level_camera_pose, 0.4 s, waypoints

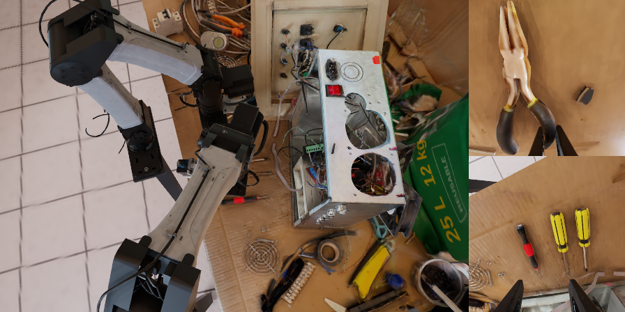R -3 712 210, 3 100 7, 12 -7 99, 47. L -57 797 397, 0 100 1, 20 1 -98, 14. Camera 817, 0 94 35, 100 0 0
R499678303503600507512493599047 L486699349500600501520501402014

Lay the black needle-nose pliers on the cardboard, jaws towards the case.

R499678303503600507512493599048 L486699349500600501520501402028
